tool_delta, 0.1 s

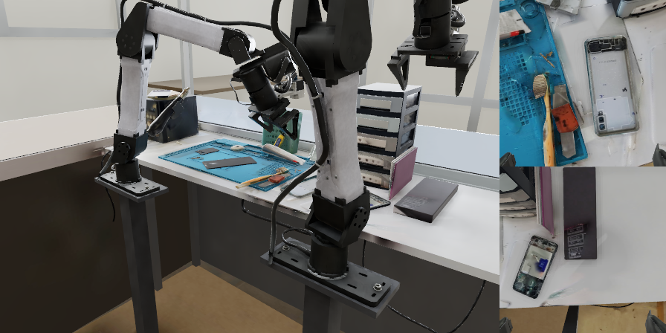R 347 84 715, 29 90 33, 75 0 -66, 92. L 81 224 922, 44 85 30, 56 0 -83, 92. Camera 380, 0 33 94, 100 0 0

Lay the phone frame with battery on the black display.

L510529510500505498500
